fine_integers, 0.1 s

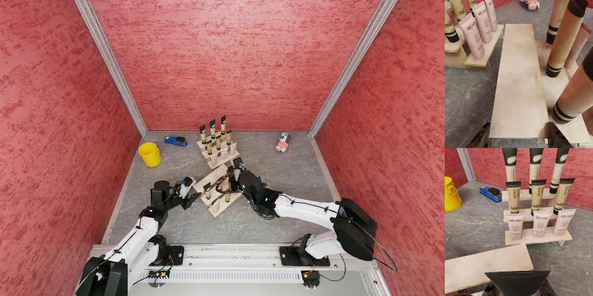R 310 1 198, 83 44 -35, 47 -88 0, 35. L 251 166 118, 59 -68 -43, -75 -66 0, 51. Camera -120 50 894, 63 -1 -78, 0 -100 1
30957,132,19753,-23009,-5782,-16046,3532,25112,16584,11831,21263,-9646,13439,5137

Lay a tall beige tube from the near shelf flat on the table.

31360,37,20558,-23013,-5732,-16023,2544,25111,16582,11829,21253,-9632,13455,4351
